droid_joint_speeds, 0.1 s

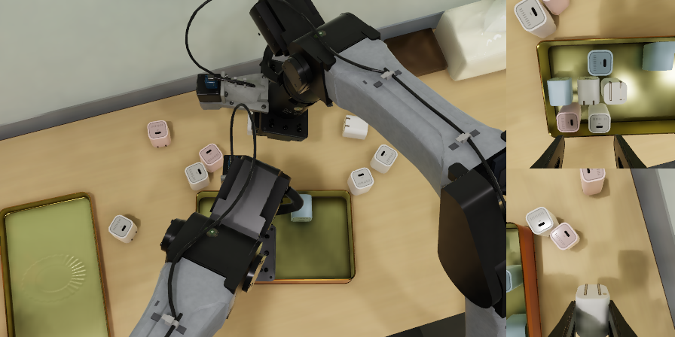R joints 16 119 96 -53 -16 -55, 422 -59 86, 14 33 -93, 95 -30 4, 29. L joints -41 93 64 -50 -4 -23, 254 24 90, 20 -8 -98, -30 -95 2, 48. Camera 111 41 838, 31 -9 -95, -28 -96 0

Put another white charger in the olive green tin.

[0.23, -0.81, -1.00, 0.48, 0.47, 1.64, 0.79, 0.73, -0.17, -0.16, 0.25, 0.23, 1.19, 0.48]
